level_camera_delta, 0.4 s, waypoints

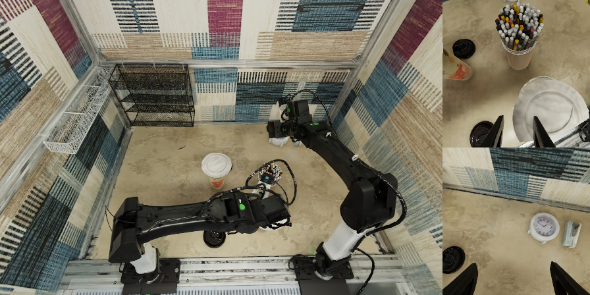R 235 625 608, -16 66 73, 98 0 21, 82. L 118 657 281, 28 78 56, 89 1 -45, 35. Camera 872, 0 78 62, 100 0 0

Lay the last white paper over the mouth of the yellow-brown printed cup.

R500500500500500500499 L499531496499500500501
